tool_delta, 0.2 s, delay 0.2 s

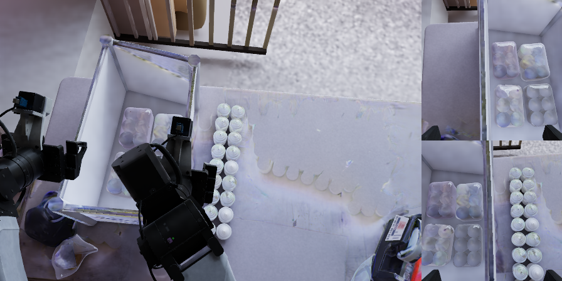R -46 604 182, 5 76 65, 99 4 -13, 84. L -277 604 221, 15 76 63, 99 -6 -16, 85. Camera 895, 1 93 36, 100 -2 0

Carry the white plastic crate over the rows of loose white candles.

done
